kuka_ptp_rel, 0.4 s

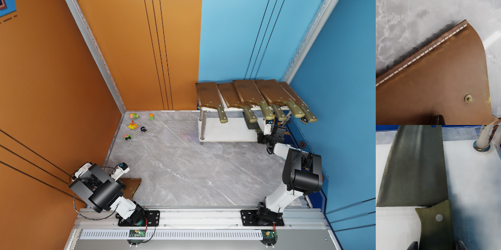R joints -17 98 52 10 -10 -8, 452 -410 89, 80 -6 -60, -7 -100 0, 35. L joints 56 91 48 -65 19 90, 143 413 30, 11 -43 -90, -55 -78 31, 0. Camera -136 53 891, 64 1 -77, 0 -100 -1

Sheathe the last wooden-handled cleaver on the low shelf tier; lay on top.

R: PTP_REL {A1 0.07, A2 -0.51, A3 0.04, A4 0.50, A5 0.03, A6 0.19}
R: GRIP(0.0)
